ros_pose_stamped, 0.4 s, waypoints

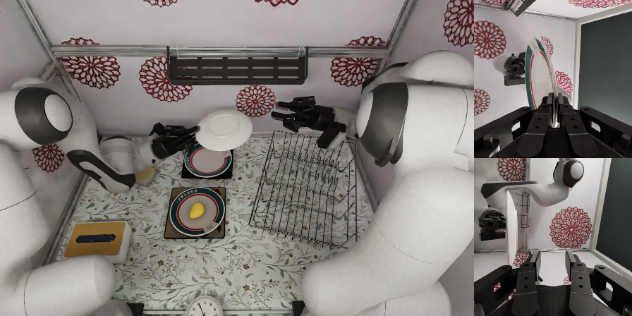R 486 -183 380, 0 98 22, -8 -22 97, 32. L 486 71 297, 0 -85 52, 0 52 85, 4. Camera -130 -54 903, 64 0 -77, -1 -100 0
right_pose: {position: {x: 0.4861, y: -0.1829, z: 0.3798}, orientation: {x: -0.022, y: 0.624, z: 0.781, w: 0.032}}
right_gripper: {position: 0.0321}
left_pose: {position: {x: 0.4859, y: 0.0710, z: 0.2972}, orientation: {x: 0.489, y: 0.000, z: -0.001, w: 0.872}}
left_gripper: {position: 0.0044}

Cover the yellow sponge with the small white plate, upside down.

right_pose: {position: {x: 0.4864, y: -0.1961, z: 0.3919}, orientation: {x: -0.023, y: 0.627, z: 0.778, w: 0.030}}
left_pose: {position: {x: 0.4475, y: 0.0909, z: 0.2514}, orientation: {x: 0.580, y: -0.002, z: 0.001, w: 0.814}}
left_gripper: {position: 0.0001}
